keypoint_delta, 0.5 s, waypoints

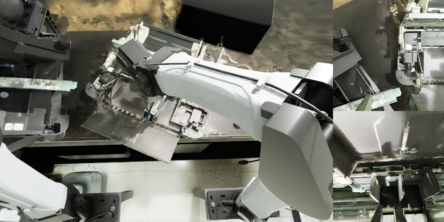R 12 463 299, 21 83 52, -90 -4 42, 15. L -289 305 350, 17 91 38, 92 -1 -39, 43. Camera 553, 2 92 40, 100 -2 0

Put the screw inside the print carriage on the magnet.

R499513504498501497506503493 L500500500495499501504499498
